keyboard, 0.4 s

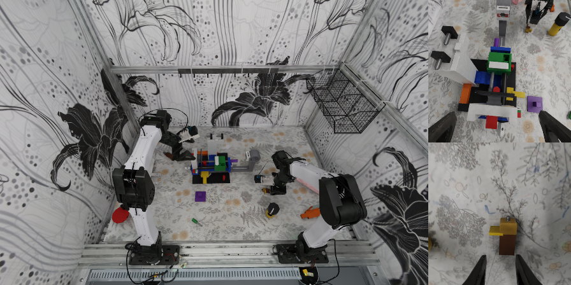R 291 861 403, -12 99 0, 20 2 98, 36. L -105 659 511, 70 71 8, 11 1 -99, 94. Camera 895, 0 77 64, 100 1 0

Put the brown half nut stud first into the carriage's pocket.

R> a1 f12 w1 x1
